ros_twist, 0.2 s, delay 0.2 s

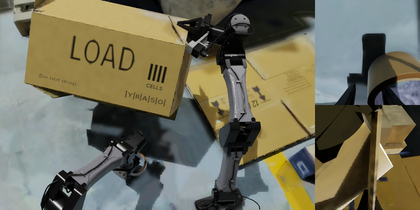R 508 -271 523, 52 85 12, -5 -11 99, 4. L 225 23 41, -1 2 -100, 65 -76 -2, 41. Camera -92 -17 1061, 50 -14 -85, -28 -96 0

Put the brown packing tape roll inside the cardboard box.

right_twist: {linear: {x: 0.000, y: 0.000, z: 0.000}, angular: {x: 0.00, y: 0.00, z: 0.00}}
right_gripper: {position: 0.000}
left_twist: {linear: {x: -0.003, y: 0.001, z: -0.004}, angular: {x: 0.00, y: 0.00, z: 0.00}}
left_gripper: {position: 0.042}
